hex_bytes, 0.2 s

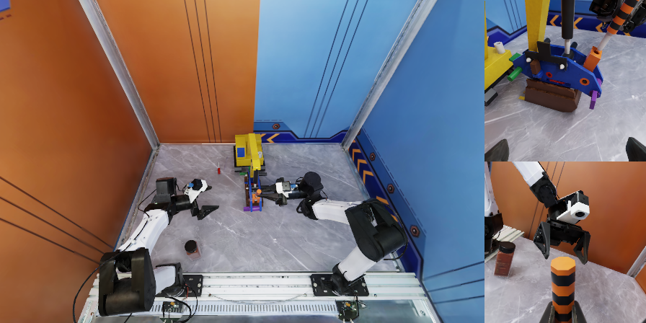R 67 648 394, -100 -3 -8, -6 -36 93, 14. L -121 697 406, 88 29 36, 38 0 -93, 95. Camera 874, 0 76 65, 100 0 0

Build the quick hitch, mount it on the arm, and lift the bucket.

7DA7F87F7800800800FFF800800800800800800014
